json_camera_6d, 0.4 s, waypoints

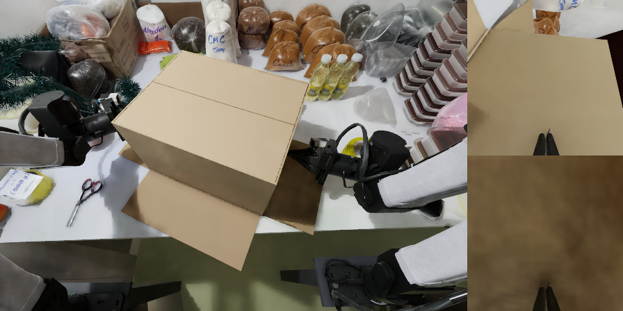R 151 -4 499, -94 -24 26, -7 84 53, 0. L -247 -125 545, 81 -43 40, 5 -63 -78, 0. Camera 542, -1 -52 -86
{"right": {"position": [0.151, -0.004, 0.499], "rotation": [0.347, -0.479, 0.806, -0.071, 0.844, 0.532], "gripper": 0.000}, "left": {"position": [-0.247, -0.125, 0.545], "rotation": [-0.587, -0.650, 0.483, 0.052, -0.626, -0.778], "gripper": 0.000}}

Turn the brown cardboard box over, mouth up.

{"right": {"position": [0.151, -0.004, 0.499], "rotation": [0.342, -0.480, 0.808, -0.071, 0.844, 0.532], "gripper": 0.000}, "left": {"position": [-0.229, -0.125, 0.572], "rotation": [-0.529, -0.591, 0.609, -0.021, -0.708, -0.706], "gripper": 0.000}}
